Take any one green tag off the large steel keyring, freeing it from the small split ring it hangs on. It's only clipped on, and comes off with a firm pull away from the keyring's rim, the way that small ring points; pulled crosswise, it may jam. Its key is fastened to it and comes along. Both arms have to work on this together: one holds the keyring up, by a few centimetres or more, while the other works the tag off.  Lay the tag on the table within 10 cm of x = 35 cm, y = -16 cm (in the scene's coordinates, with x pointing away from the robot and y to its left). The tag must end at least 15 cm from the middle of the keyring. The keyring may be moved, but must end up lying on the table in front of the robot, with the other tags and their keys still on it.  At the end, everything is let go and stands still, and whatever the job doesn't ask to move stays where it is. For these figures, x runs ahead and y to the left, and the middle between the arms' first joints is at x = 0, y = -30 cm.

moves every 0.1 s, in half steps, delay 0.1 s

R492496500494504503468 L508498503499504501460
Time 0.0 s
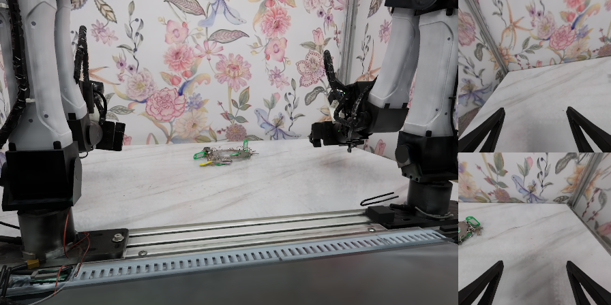C513 R572540464489535593599497513094 L416530433475511596596518523093

R484494501490508504468 L517498506496508501460
R460482505477518511483 L544492516490518507469
R443472508467530515500 L566484525487526510490
R424474505449546522500 L596478538480540514495
R421494496432558525500 L611486543473546515500
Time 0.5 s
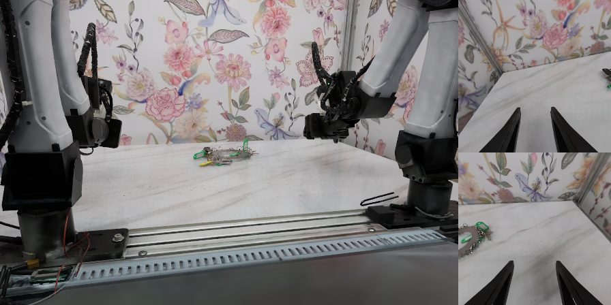C513 R561534467489542590599504510062 L422528435482514597597520515045

R424522482415568524500 L622500543464552518500
R431548472405572520500 L628514537460554519500
R437570458399574517500 L628524534457554519500
R437568450398574516500 L628524531459554521500
R437566444404572516500 L627528530459554521500
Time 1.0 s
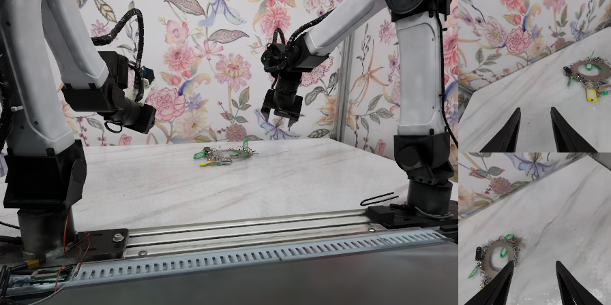C513 R535530473500575566594522475062 L446523445511529595593530480045

R433562440405568517500 L624536527459554521500
R443566433411560514500 L611540520460550519500
R450566431415554513500 L600540514464546518500
R470564429425544509500 L581536508472538514500
R481558432435536505500 L568532504474534511500
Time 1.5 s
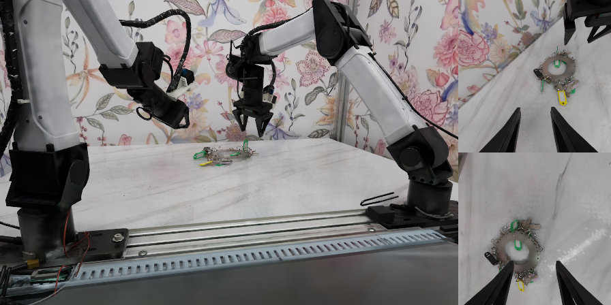C513 R516538474500597525575517436062 L468526453533550580579532448045

R498546438448528501500 L550524499482526507500
R506534446459520498500 L538516499487520504500
R513522454470514495500 L524508496491514503500
R517514463479508493500 L517504497496510501500
R517510472483506491500 L513500499497508500500
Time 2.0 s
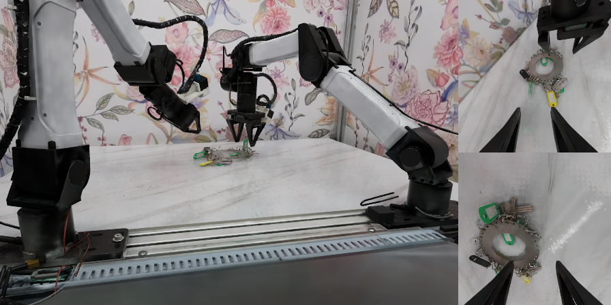C513 R511544469496600504566506425062 L474530454539559571571530436045

R516510476486504491500 L514498500499508499500
R517512478486504491500 L514498500499506499500
R520516475486502491500 L513496502499506499500
R517514480489502491500 L510496502
R513510487492502494500 L507498502
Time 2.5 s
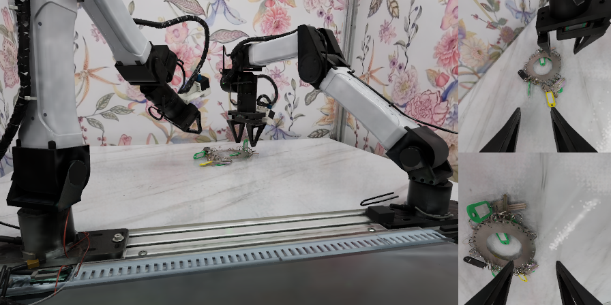C513 R512544467497600501565502424062 L475530453540559570570529435045

R509508492496502496500 L504500499
R506504497
hold
hold
hold
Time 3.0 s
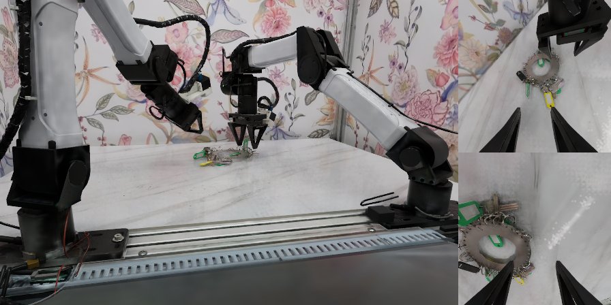C513 R513546466500600498564499424062 L476530453541560569569528434045

R501496501
R500494503
R500492503
R499488504
R499488504
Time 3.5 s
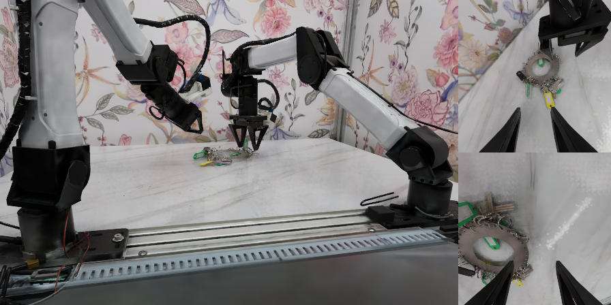C513 R514547465501600497564497424062 L476530453541560569569528434045

R499488504
R500490503
R500488503
R499490501
R499490501
R499492501
R500496500
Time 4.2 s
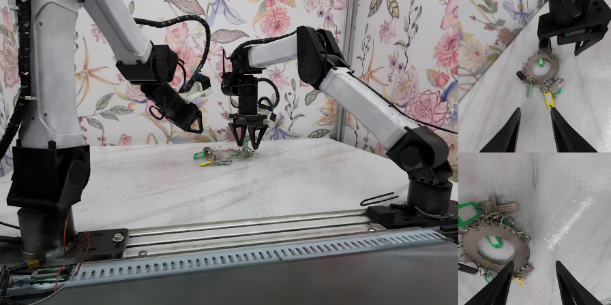C513 R513546466500600498564498423062 L476530453541560569569528434045

hold
hold
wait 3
R491502503
R486502508
R473512515
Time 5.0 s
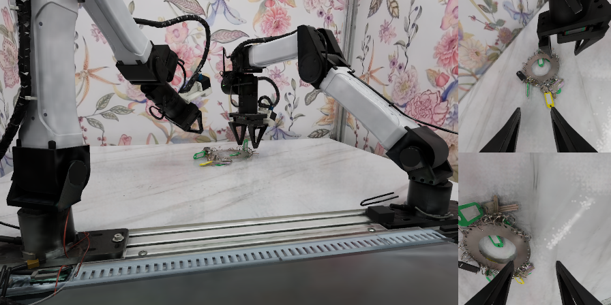C513 R513544466499600500564500423062 L476530453541560569569528434045

R467540515
R479582501489498491500
R492602486483498488500
R502594473483496488500
R496574487492498494500
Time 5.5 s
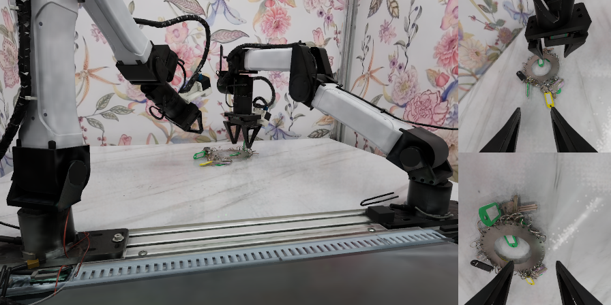C513 R510549470499600499564500423062 L476530453541560569569528434045

R483532505504498504500
R476506515510498510500
R482508507507498507500
R486512500504498504500
R487508498
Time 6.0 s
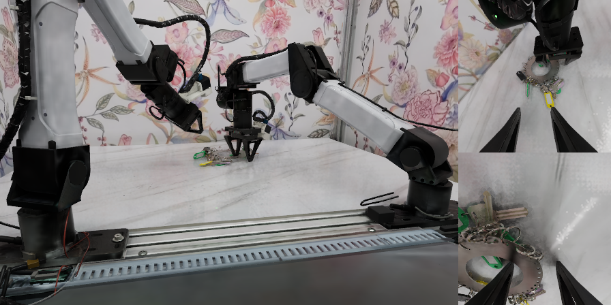C513 R510557469500600498564498423062 L476530453541560569569528434045

R487506498
R487506498
R489504497
R490504496
R492504494
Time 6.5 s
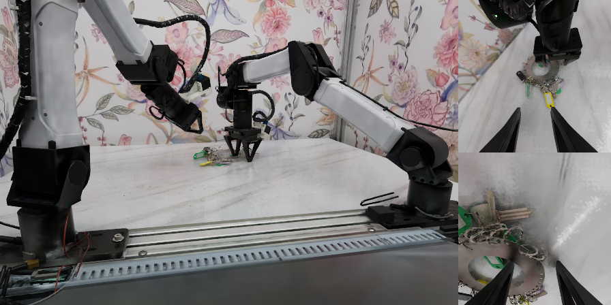C513 R510557470499600500564500423062 L476530453541560569569528434045

R492504494
R494504497
R497504497
R499504499
R499504499
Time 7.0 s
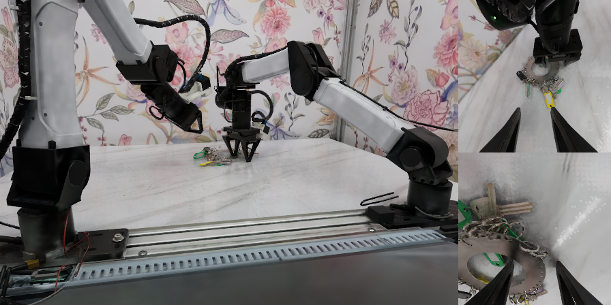C513 R509557469499600500564500424062 L476530453541560569569529434045

R499504499
R499504499
R499504499
R499504499
R500504500
hold
R499504499
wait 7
R500504500497500500460
R500506500497500500460
R501506501499500499460
R506508500500500497471
R506508500500500497472
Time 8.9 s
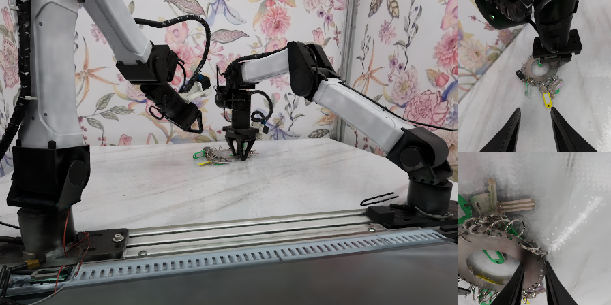C513 R508556469498600499564501424028 L476530453541560569569529434045

R506508500500500497472
R506506500
R506506500
R506492497
R506478497
R509442480
R510406465
R512384446
R514362431
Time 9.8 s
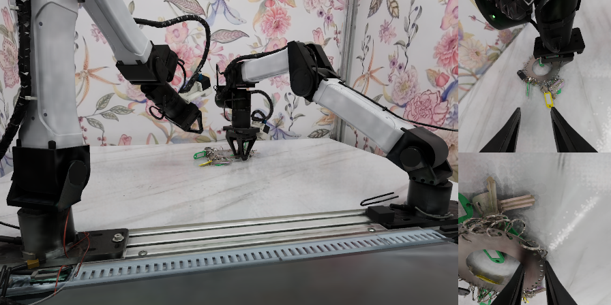C513 R509555467500600497564497423028 L476530453541560569569529434045

R509366441507500504490 L501502513500502500500
R505382462511500509490 L500502525
R503416483511502509490 L506512547500506500500
R503442494508502506490 L513528557500510500500
R500452503508502506490 L515536547497510500500
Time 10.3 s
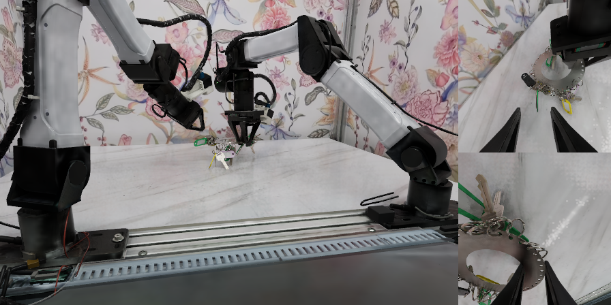C513 R511543457502600495565495424028 L478529458542559569569530433045

R499450504510500507490 L511532531497508500500
R499450504510500507490 L505514517501506499500
R499450504510500507490 L503500511503504497500
R499452504510500507490 L503500509
R497456506510500507490 L501502507
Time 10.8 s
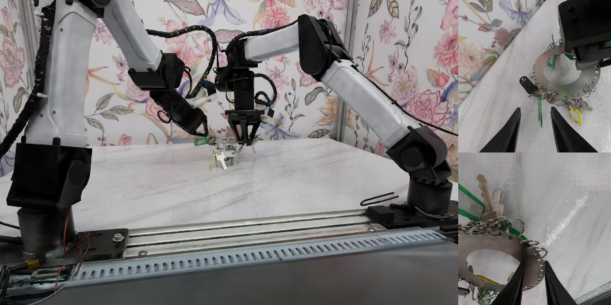C513 R511541457502600496565496424028 L479534462543560567567529431045

R497470506507500504490 L501502507
R497488503 L500502506
R499502501 L499504504
R499508501 L497504503
R499508501
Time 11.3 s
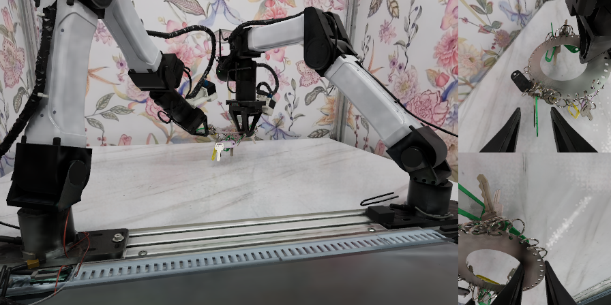C513 R511535457499600499565500424028 L479534463544559567566529431045

R499508501
R499508501
R499508501
R499508501
R499508501
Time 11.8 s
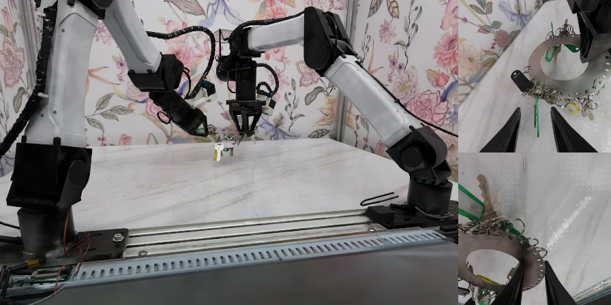C513 R511535457499600499565500424028 L479534463545559567566529430045

R499508501
R499508501
R499508501
R499510499
R500510500
